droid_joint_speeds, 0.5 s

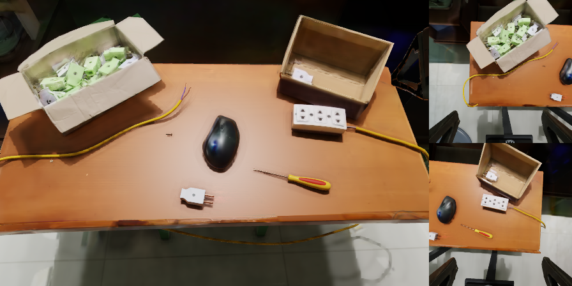R joints -10 74 93 -82 -6 -13, 267 -261 292, 46 3 -89, 7 -100 0, 93. L joints 14 78 99 -85 7 11, 274 277 303, 45 0 -89, 2 -100 1, 93. Camera 54 5 553, 45 -3 -89, -3 -100 2

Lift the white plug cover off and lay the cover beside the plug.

[0.32, -0.16, -0.42, 0.24, -0.07, -0.14, 0.00, 0.00, 0.00, 0.00, 0.00, 0.00, 0.00, 0.00]
